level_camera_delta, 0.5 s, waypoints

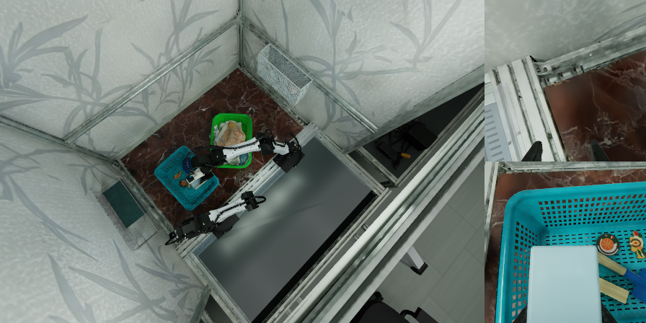R -250 1116 167, -50 73 -46, -65 3 76, 42. L -316 1157 -114, -56 79 -24, -39 0 92, 35. Camera 1302, 0 97 24, 100 0 0

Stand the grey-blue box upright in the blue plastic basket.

R461623473506481497458 L500500500500500500501
